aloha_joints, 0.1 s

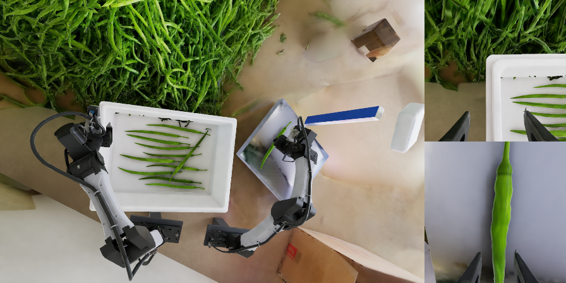R joints -17 144 117 -54 1 6, 494 -328 171, 16 -6 -99, -39 -92 -1, 34. L joints 43 116 88 -34 21 32, 396 462 284, 56 5 -83, 11 -99 1, 59. Camera 406 290 1189, 2 -27 -96, 21 -94 27
[0.756, 2.019, 1.530, -0.598, 0.361, 0.550, 0.64, -0.305, 2.511, 2.037, -0.939, 0.021, 0.097, 0.37]

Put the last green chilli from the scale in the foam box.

[0.756, 2.019, 1.530, -0.598, 0.361, 0.550, 0.63, -0.304, 2.528, 2.002, -0.903, 0.028, 0.095, 0.36]
